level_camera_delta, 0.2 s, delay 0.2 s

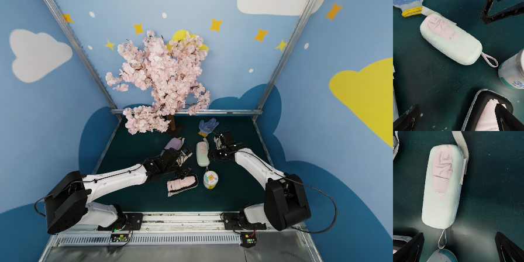R 127 696 375, -26 89 37, 96 20 20, 90. L -53 689 313, 52 73 44, 65 0 -76, 89. Camera 803, 1 78 63, 100 -2 0

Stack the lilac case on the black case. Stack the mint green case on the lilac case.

R458522521503519522501 L456515546483480514502
